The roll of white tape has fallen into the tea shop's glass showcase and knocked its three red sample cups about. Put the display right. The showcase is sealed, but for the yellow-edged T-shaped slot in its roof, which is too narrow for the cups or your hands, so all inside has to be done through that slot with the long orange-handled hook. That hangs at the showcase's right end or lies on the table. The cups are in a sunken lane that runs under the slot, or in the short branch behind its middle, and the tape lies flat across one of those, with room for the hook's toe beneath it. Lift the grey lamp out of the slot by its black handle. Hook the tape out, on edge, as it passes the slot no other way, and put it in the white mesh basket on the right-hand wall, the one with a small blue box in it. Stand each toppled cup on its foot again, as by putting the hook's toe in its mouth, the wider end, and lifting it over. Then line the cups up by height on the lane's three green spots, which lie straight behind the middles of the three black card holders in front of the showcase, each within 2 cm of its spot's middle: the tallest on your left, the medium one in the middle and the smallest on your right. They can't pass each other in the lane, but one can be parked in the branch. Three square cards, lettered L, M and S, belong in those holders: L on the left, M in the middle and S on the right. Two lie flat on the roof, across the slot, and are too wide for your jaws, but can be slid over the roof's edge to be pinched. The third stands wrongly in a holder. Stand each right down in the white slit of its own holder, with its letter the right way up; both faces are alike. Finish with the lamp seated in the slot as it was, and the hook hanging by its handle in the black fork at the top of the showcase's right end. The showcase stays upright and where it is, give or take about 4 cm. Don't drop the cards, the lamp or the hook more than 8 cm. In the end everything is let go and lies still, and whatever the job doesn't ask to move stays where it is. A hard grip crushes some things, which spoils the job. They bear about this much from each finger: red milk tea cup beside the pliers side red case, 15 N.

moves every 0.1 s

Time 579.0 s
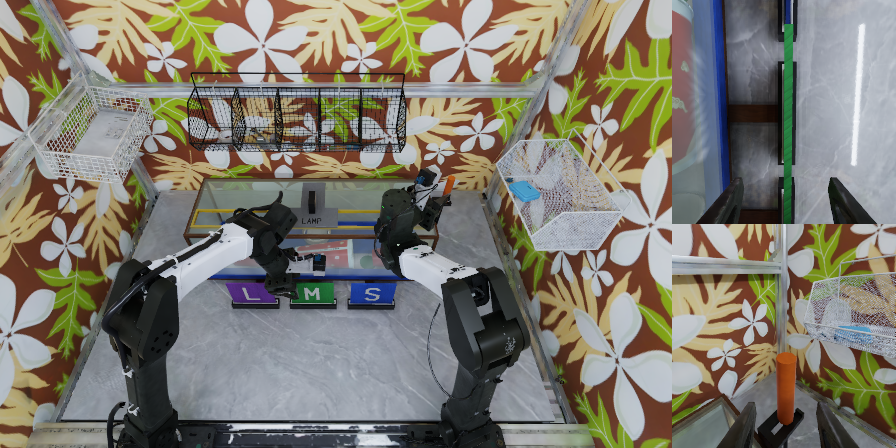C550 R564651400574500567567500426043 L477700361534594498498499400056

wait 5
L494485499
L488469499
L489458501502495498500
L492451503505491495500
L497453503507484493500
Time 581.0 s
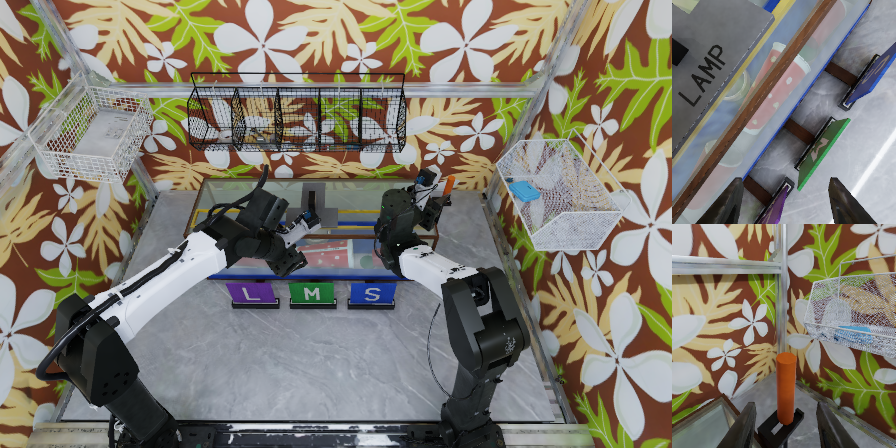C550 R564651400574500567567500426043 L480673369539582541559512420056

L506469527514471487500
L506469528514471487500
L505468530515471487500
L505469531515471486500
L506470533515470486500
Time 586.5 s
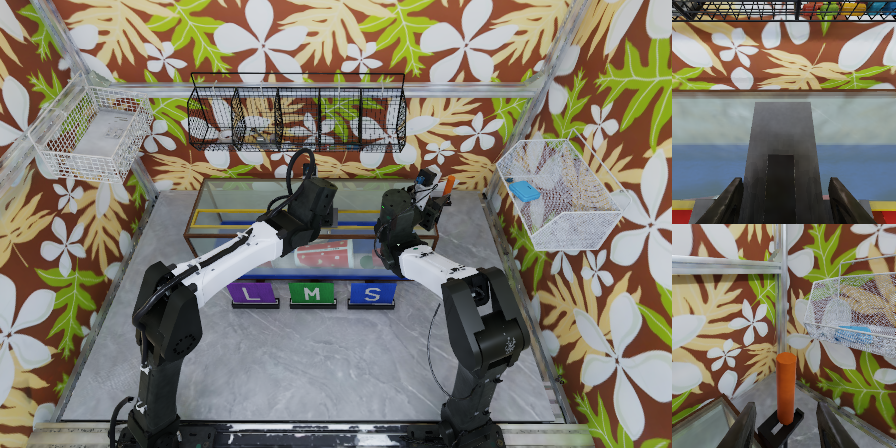C550 R564651400574500567567500426043 L488666406503550586600500497057

hold
hold
L499501500500499500460
L499500500500499500460
L499500500500499500462
L500501500500500500483
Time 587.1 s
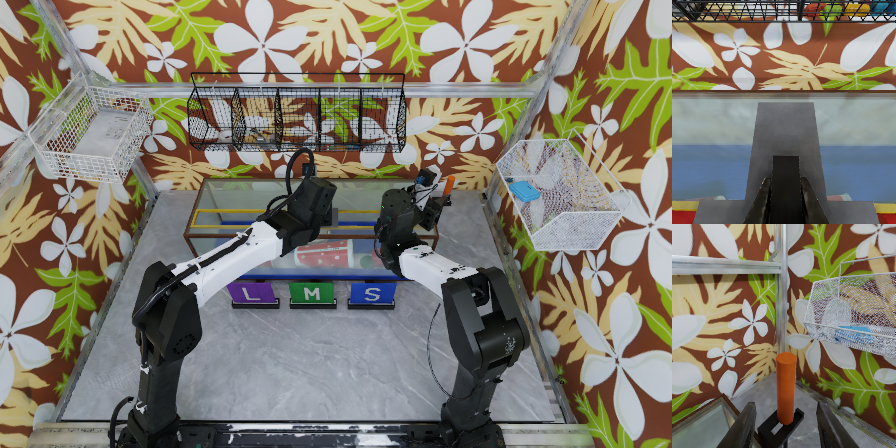C550 R564651400574500567567500426043 L487666406502550586600500498016

L502501499500500500485
L502500499500500500485
L501501499500500500485
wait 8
L500495500
L500490500
L500481500
L499472500
L497462496
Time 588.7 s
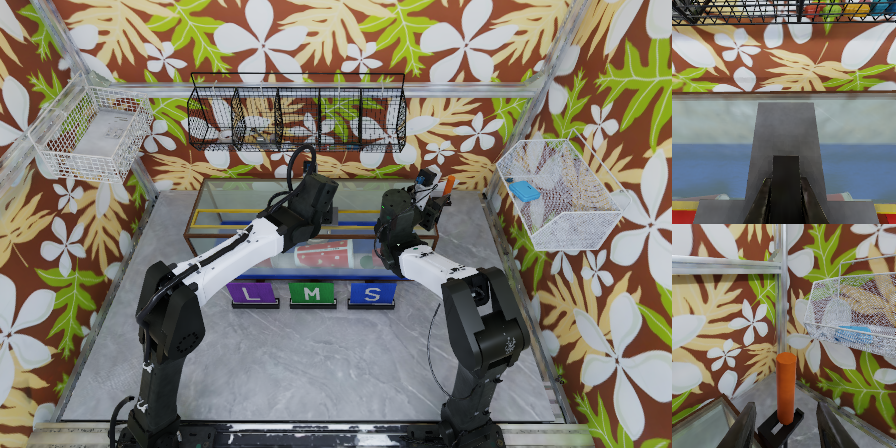C550 R564652400574500567567500426043 L487664406501552585600501498016

L494454493
L485459482503503498490
L476467470504505498490
L471470462504507498490
L471460462508508495490
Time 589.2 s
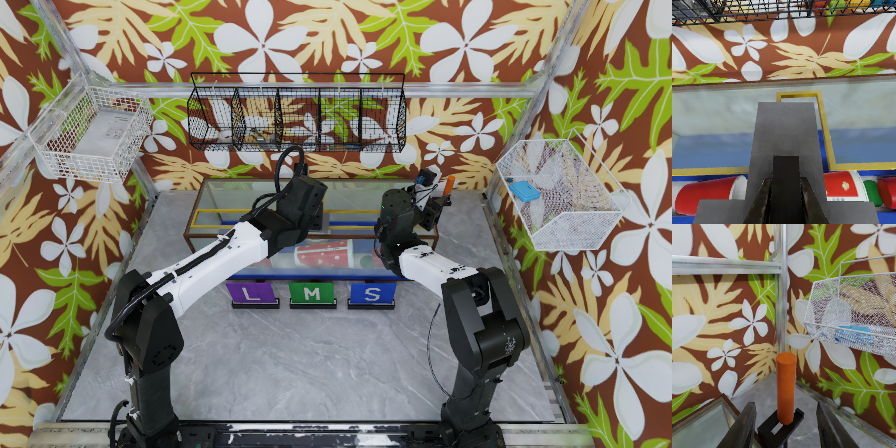C550 R564652400574500567567500426043 L481661397504555584600504493016

L472455466511508493490
L471459467511508493490
L480464478510506494490
L480468479510507494490
L478472477510508494490
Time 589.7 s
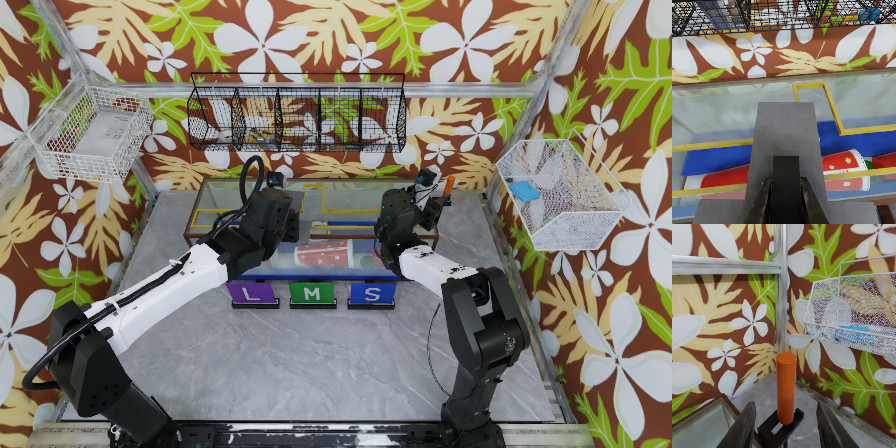C550 R564652400574500567567500426043 L471656386512550586599501486016

L470477470509509495490
L477472477509508494490
L479469479511509493490
L478473477511510494490
L472482471510511495490
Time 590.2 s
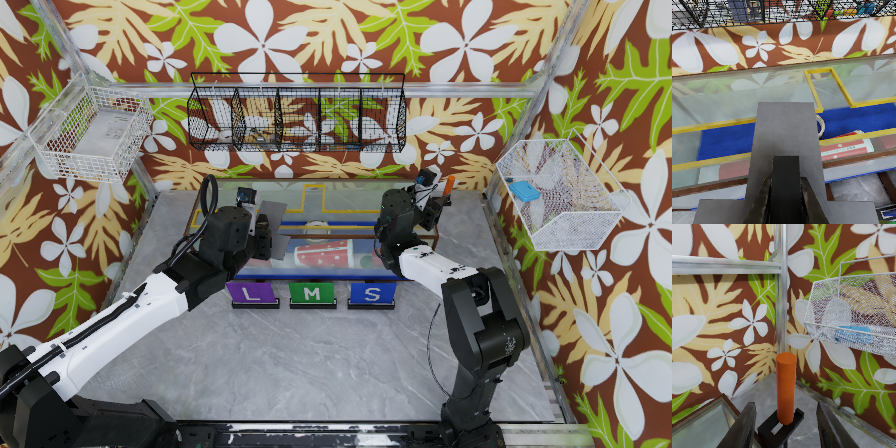C550 R564652400574500567567500426043 L459656376520547586598498479016

L479479478510509496490
L481478479511510495490
L480481479511511495490
L472488474511512495490
L480485480510510496490
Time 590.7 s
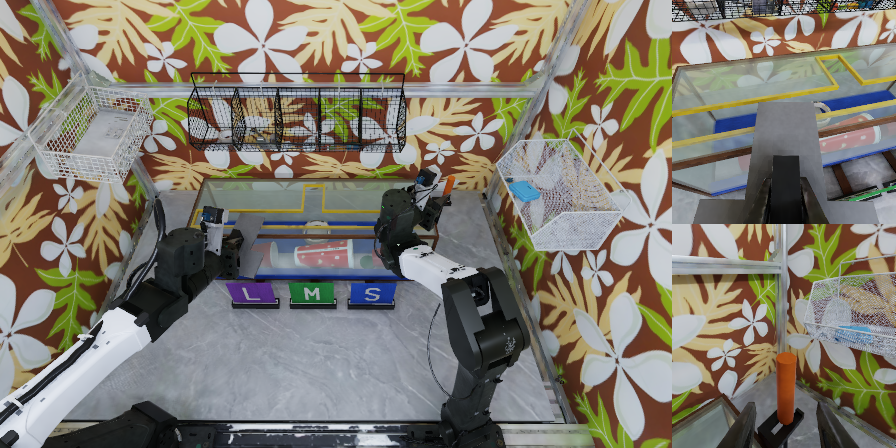C550 R564652400574500567567500426043 L446657367526543586596497473016

L483484481511512496490
L484488481511514496490
L476496477511515497490
L484491481511513497490
L489490483512516497490
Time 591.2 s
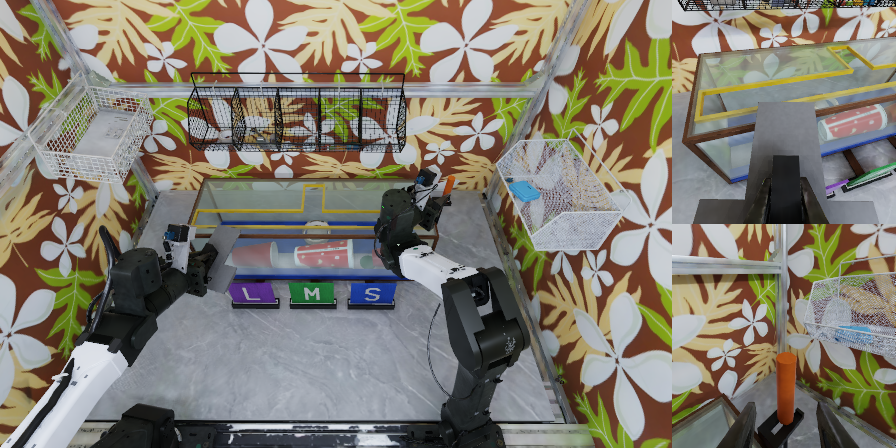C550 R564652400574500567567500426043 L433661361533539586594494467016

L488493484513517497490
L480499481513518498490
L489495483512516499490
L494494484513519499490
L494496485515520500490
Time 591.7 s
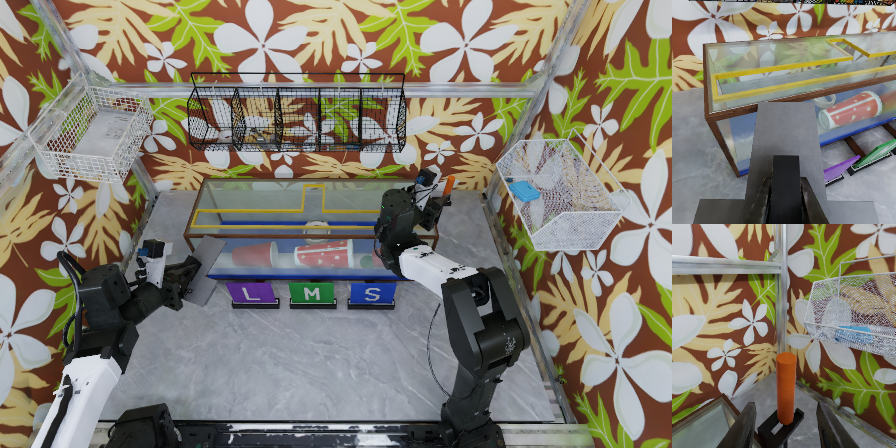C550 R564652400574500567567500426043 L422667357542534584591491458016

L484504485514519500490
L491501488512517500490
R504500504 L495502489513519501490
R509500508500499500500 L493503489515519501490
R513500511 L485511489514519501490
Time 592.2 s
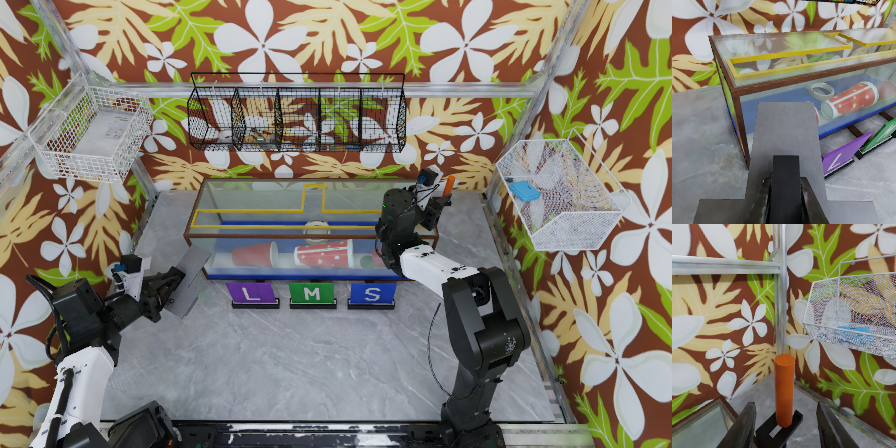C550 R566652400574500567567500426043 L410675355551529581586490450016

R511500510 L491507490513516501490
R508499512 L494506492514517501490
R506499514 L492505494515517501490
R508498515 L484511496514516500490
R506499512 L489503496513513500490
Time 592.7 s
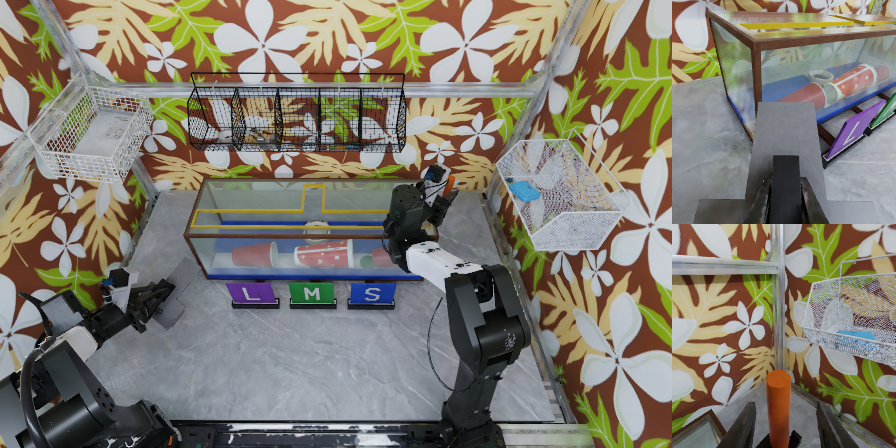C550 R570652403574500567567500426043 L401687355559526576580491441016

R507499512 L496502495513512500490
R507499513 L502503494513511499490
R508499514 L499506495511509497490
R507500512 L500502495509507496490
R503500509 L503497495509505496490
